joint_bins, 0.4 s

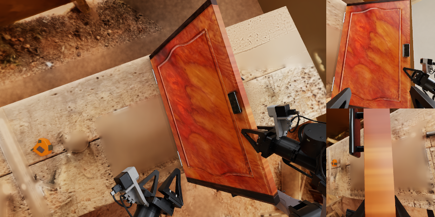R joints 4 92 123 -84 -19 23, 347 -218 361, 52 38 -77, -8 -87 -48, 30. L joints -26 93 128 -70 21 -55, 333 76 429, 53 -64 -55, 4 -63 78, 88. Camera 490 54 917, 2 -7 -100, -33 -94 6

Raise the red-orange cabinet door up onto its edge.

137 132 133 121 135 135 72 129 127 125 129 129 129 248
